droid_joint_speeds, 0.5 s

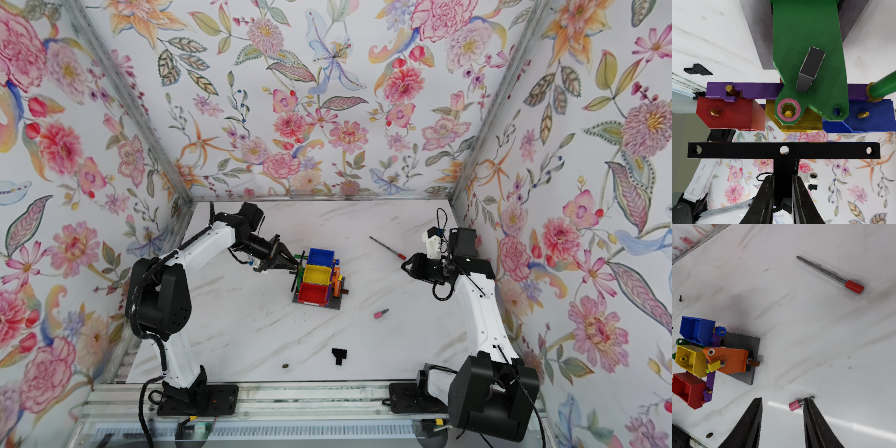R joints -12 71 57 -48 -32 5, 300 -277 189, 50 43 -75, 0 -86 -50, 31. L joints -16 109 86 -59 56 -101, 323 64 173, -16 -81 -56, 98 -18 -1, 15. Camera -120 -61 901, 64 0 -77, -1 -100 0

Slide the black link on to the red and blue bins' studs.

[0.00, 0.00, 0.00, 0.00, 0.00, 0.00, 0.66, 0.00, 0.00, 0.00, 0.00, 0.00, 0.00, 1.00]
